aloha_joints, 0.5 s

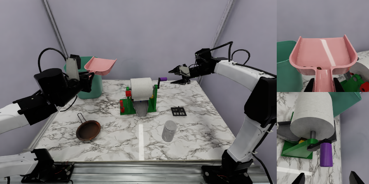R joints 11 102 93 -41 -51 -87, 412 -192 261, 27 83 -48, 78 10 62, 60. L joints -41 54 45 5 -25 -3, 304 230 343, 96 -26 -4, -26 -96 1, 24. Camera -176 7 636, 77 -1 -64, 0 -100 1
[-0.710, 0.936, 0.786, 0.093, -0.433, -0.050, 0.25, 0.191, 1.773, 1.617, -0.713, -0.882, -1.511, 0.63]

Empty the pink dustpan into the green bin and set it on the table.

[-0.323, 1.039, 0.785, 0.269, -0.121, -0.015, 0.00, 0.191, 1.773, 1.617, -0.713, -0.882, -1.511, 0.64]
